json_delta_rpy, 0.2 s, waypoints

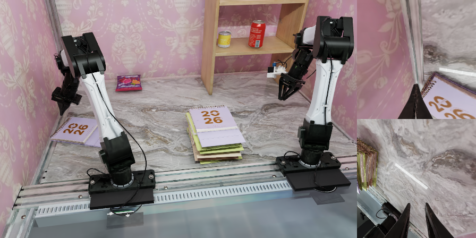R 293 -338 106, -10 37 -92, 48 -80 -37, 30. L 392 555 48, 0 43 -90, -11 -90 -42, 0. Camera -635 224 657, 83 -12 -55, -14 -99 0

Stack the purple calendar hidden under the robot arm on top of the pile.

{"right": {"position": {"x": 0.0, "y": 0.0, "z": 0.2}, "rotation": {"roll": 0.0, "pitch": 0.0, "yaw": 0.1}}, "left": {"position": {"x": -0.6, "y": 1.8, "z": -0.1}, "rotation": {"roll": 0.2, "pitch": -0.4, "yaw": 0.3}}}
